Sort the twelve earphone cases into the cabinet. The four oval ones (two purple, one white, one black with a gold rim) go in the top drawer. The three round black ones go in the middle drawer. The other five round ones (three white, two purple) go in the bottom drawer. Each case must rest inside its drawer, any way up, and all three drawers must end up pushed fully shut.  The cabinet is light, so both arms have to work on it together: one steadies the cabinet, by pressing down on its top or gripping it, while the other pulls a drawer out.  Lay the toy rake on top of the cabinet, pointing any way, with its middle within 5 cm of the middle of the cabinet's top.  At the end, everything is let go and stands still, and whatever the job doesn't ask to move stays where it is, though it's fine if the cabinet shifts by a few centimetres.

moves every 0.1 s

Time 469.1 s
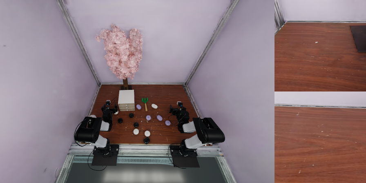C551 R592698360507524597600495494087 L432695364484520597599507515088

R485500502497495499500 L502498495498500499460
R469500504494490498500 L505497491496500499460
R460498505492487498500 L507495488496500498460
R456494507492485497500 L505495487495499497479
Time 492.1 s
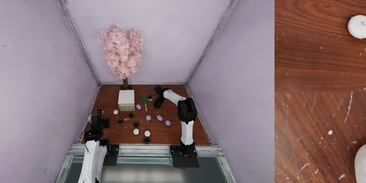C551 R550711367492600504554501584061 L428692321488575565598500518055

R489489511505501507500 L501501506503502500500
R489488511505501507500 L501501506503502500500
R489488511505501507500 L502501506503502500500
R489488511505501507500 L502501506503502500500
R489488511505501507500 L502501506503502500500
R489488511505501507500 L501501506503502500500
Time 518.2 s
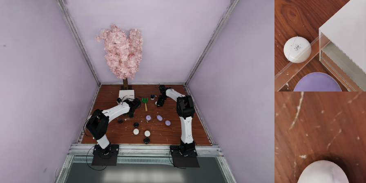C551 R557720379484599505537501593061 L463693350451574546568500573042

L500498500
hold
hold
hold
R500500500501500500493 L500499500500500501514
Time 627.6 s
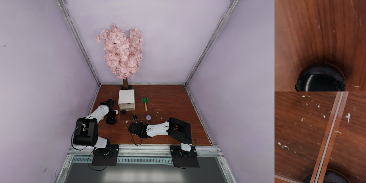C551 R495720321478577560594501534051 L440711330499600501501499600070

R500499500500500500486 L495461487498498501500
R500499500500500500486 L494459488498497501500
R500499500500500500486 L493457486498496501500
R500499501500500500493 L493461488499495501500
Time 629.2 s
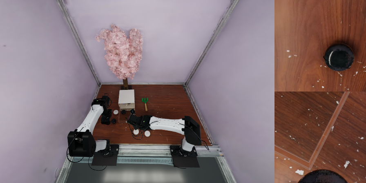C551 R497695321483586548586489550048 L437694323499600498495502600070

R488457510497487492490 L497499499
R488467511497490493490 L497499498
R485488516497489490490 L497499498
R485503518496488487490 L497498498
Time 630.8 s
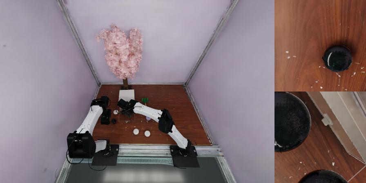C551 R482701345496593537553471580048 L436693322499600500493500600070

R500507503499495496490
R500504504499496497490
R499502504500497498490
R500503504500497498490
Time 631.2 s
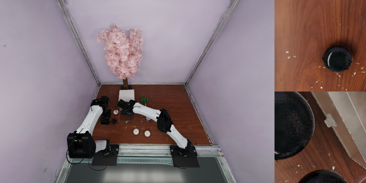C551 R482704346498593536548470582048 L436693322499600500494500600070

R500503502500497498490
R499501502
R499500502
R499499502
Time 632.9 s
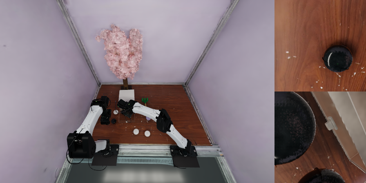C551 R482704347498593536546469583056 L436693322499600500494500600070

R504470500500503503500
R505463501501503505500 L500500499
R512460502501506509500
R519456503502508513500 L500499499
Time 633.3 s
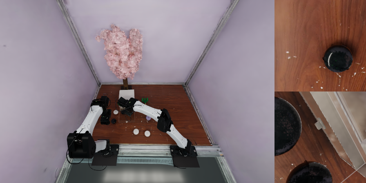C551 R483698348496593536549470582054 L436693322499600500494500600070

R519450503503509516500
R520444506505509521500
R520446507506509523500
R521456505505509521500
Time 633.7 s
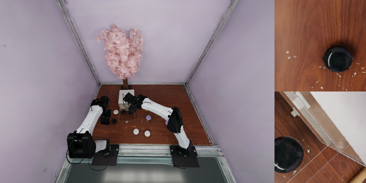C551 R493686350487591540560475576054 L436693322499600500494500600070

R522459507505509521500
R523461507505508521500
R524464506505507520500
R527464508505507521500
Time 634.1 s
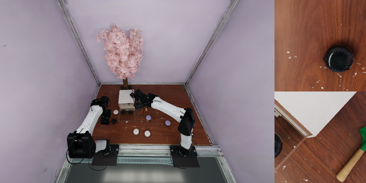C551 R503679353479587545570482569054 L436693322499600500494500600070

R527464510506507522500
R526467510506506522500
R526472514506506521500
R525476518507505520500
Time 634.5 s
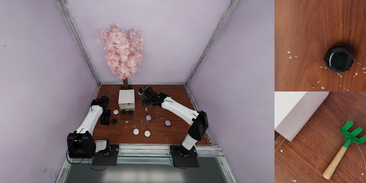C551 R515673357470581550578491561054 L436693322499600499494501600070

R526480521507505520500
R514495522505503515500 L505509512501502500500
R500504521504500511500 L509517520501504500500
R489511518503497507500 L512524527501506500500
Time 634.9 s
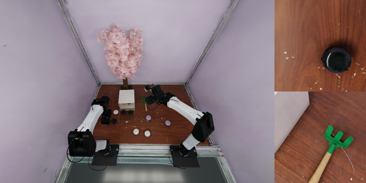C551 R523673365466576555583498555054 L437696324499600499495501600070

R487514513502497505500 L511522525501506500500
R489514508501497503500 L508522518502504500500
R492508505502498503500 L506522512502503500500
R493503504503498504500 L505522508
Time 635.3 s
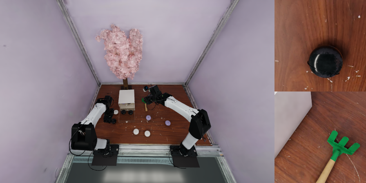C551 R520678368464576554582499557054 L439701328499600499498501600070

R494503503502498503500 L504520507
R494504502502498503500 L504518506
R495504502501498502500 L504516505
R495503502501498502500 L504516505
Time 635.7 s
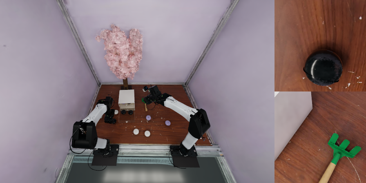C551 R520679368464576554582499557054 L439705329499600500499500600070

R495503502501498502500 L504515505
R495502502502499503500 L504515504
R495500501502499503500 L504513503
R496499501502499503500 L504510502
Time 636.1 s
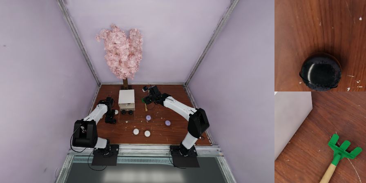C551 R519680369464576554582499557054 L439707330499600500499500600070

R497500500501499503500 L503508502
R497500499 L503507501
R497500499 L503507500
R497500499 L503507500
R497501499 L503507500
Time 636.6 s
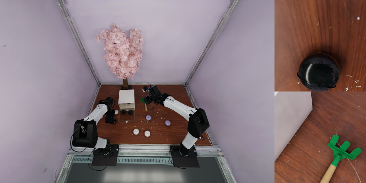C551 R519680369463575554582499557054 L440708330499600501499499600070

R497500499 L503507500
R498500499 L503507500
R498499499 L503507500
R498500499 L502506500
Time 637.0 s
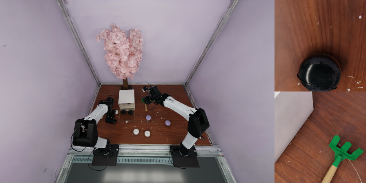C551 R519680369463575554582499557054 L440709330499600500500500600070

L501503500
hold
hold
hold
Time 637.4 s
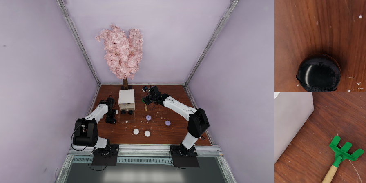C551 R519681369462575554582500558054 L440709331499600500500500600070

hold
R499497499
R499496500
R500496500
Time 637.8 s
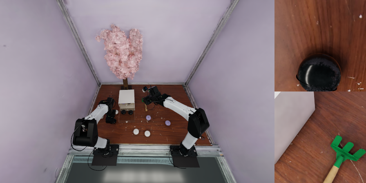C551 R518681369462575554581500558054 L440709331499600500500500600070

R500496500
R500496500
R500497499 L500509500
R500496500 L500517500
R500497500 L500521500
R500497499 L500519503
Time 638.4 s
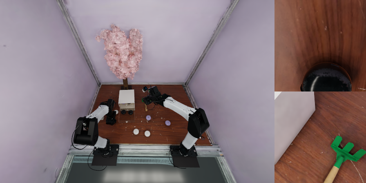C551 R518681369461575554581500558054 L440714329499600498500502600070

R501497499 L500514507
R501497499 L500511508
R501497499 L500510506
R500496500 L500510505
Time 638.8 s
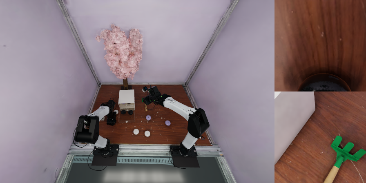C551 R518681369461575554581500558054 L440718329499600499500501600070

R500496499 L500510504
R500496500 L500509504
R500496500 L500506504
R500496500 L500503503
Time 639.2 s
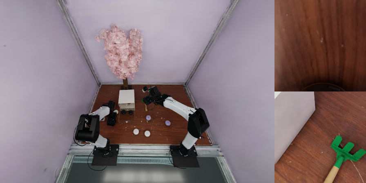C551 R518681369461575554581500558054 L440721330499600499500501600070

R500496500 L500502503
R500496500 L500501502
R500496500
R500496500
R500496500
R500496500
R500496500
R500496500
R500496500
R500496500
R500496500
R500497500
R500497500 L500500501500500500493
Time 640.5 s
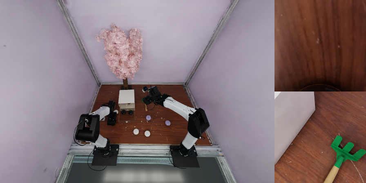C551 R518681369461575554582500558054 L440721330499600500500500600069

R500497500 L500500501500500500493
R500497500 L500499501500500500486
R500497500 L500499501500500500486
R500497500 L500498501501500500486
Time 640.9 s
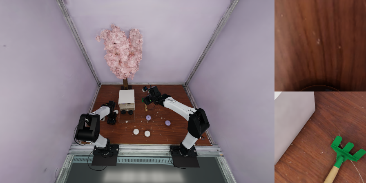C551 R518681369461575554582500558054 L440721330499600500500500600051

R500498500 L500498501501500500486
L500498501501500500486
L500498501500500500486
L500478495498502500493
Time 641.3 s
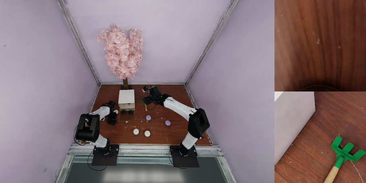C551 R518681369461574554582500558054 L440721330499600499500501600050

L499458489495503500493
L502440491494509499493
L504432492494514498490
L510435492493520497490
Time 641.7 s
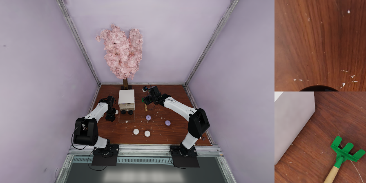C551 R518681369461574554582500558054 L441704333499600500507500600050

L516438491492523495490
L527451492492522493490
L535465494492521492490
L534480492491518492490
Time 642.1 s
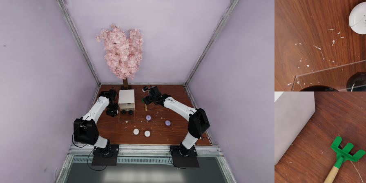C551 R518680369461574554582500558054 L449689335503600497527502596050

L536494493491517491490
L539501496493516490490
L535504497495514490490
L535511502497510492490
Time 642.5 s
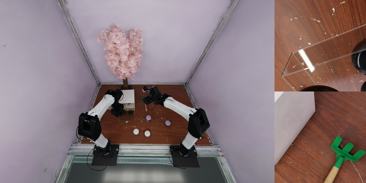C551 R518680369461574554582500558054 L460691334509599489541507591050

L532515509500506493490
L532519512502504494490
L524515511502501495490
L515516506501499496490
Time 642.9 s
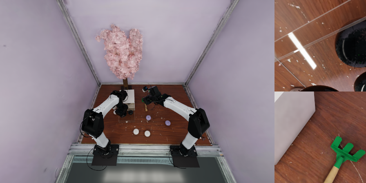C551 R518680369461574554582500558054 L468696336511599489547505588050

L508517503500499497490
L505519500
L505517500
L505514500
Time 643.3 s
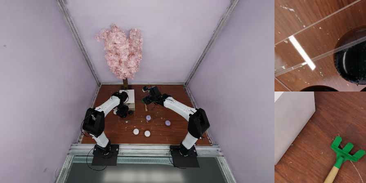C551 R518680369461574554582500558054 L469702336511599489546505588050

L505511501
L505510500
L504510500
L504510499498500498490
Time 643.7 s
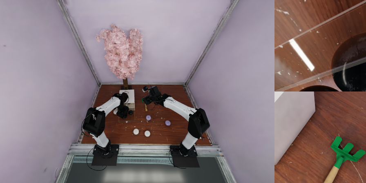C551 R518680369461574554582500558054 L469705336512599489546504588050

L504509499
L504506499
L503503498
L503501497
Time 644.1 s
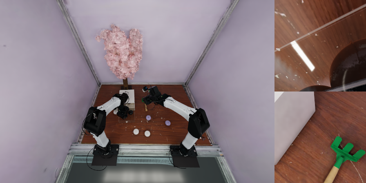C551 R518680369461574554582500558054 L469706337512599489546505588050

L503501497
L503501497
L503501497
L503501497
L502501498
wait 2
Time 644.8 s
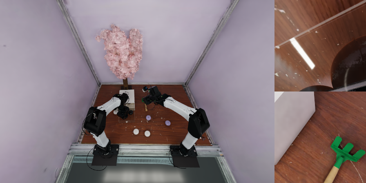C551 R518680369461574554582500558054 L470706336513598488546505588050

hold
hold
L500500499500499500514
L500500499500499500506
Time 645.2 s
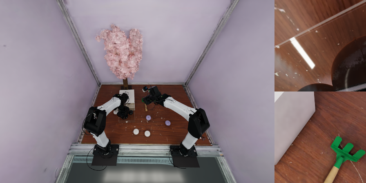C551 R518680369461574554582500558054 L470707336513598488546505589056

L499491500505506503500
L498481501510512505500
L498472501514517507500
L496464503517520508500
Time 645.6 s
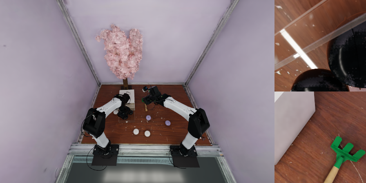C551 R518680369461574554582500558054 L471703335510599493554501584056

L494462502518521509500
L494462501518521510500
L494463496518521511500
L495464493518520512500
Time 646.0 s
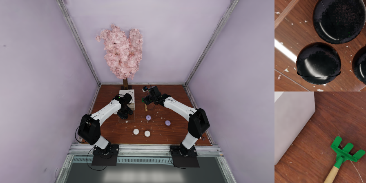C551 R518680369461574554582500558054 L472694333503600507570493571056

L494467489519520512500
L493472486519519513500
L490481481520518513500
L488488478520517514500
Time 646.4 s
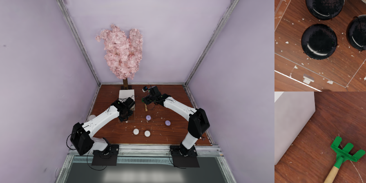C551 R518680369461574554582500558054 L473688326498597524584489553056

L488495479521516514500
L491497484522515513500
L493502488523514512500
L496504491525512510500
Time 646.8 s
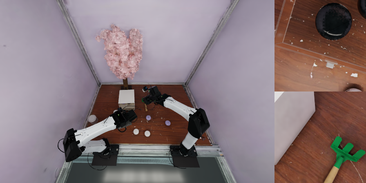C551 R518680369461574554582500558054 L472690315492592539595494532056

L501508496527511507500
L506509501528510505500
L512511510529508502500
L517510517529508500500
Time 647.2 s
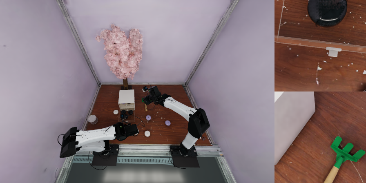C551 R518680369461574554582500558054 L473698310493581558599499515056

L515510526529508499500
L513508531528508499500
L510498537525506499500
L509489541522504499500
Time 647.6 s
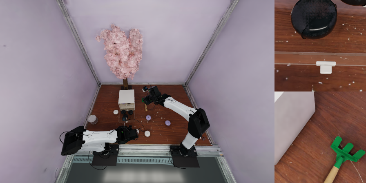C551 R518680369461574554582500558054 L474706316496569572600499506056

L509482544520501498500
L506482543518501499500
L505483541517501500500
L504483540516501500500
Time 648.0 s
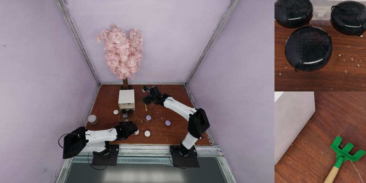C551 R518680369461574554582500558054 L474705326497561579600498506056

L504482539516501500500
L504482538516501499500
L503482539515501499500
L503481540515501499500
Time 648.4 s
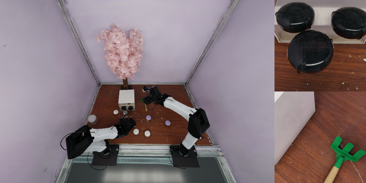C551 R518680369461574554582500558054 L473705336495554584600499506056

L504483544512501499500
L505484546510502499500
L506484536509502498500
L508481536508503497500
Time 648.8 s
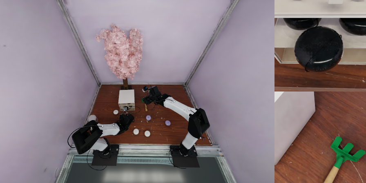C551 R518680369461574554582500558054 L471708345493552585600503506056

L510478535508503496500
L507479537508501497500
L507480533508501497500
L507481525507502497500
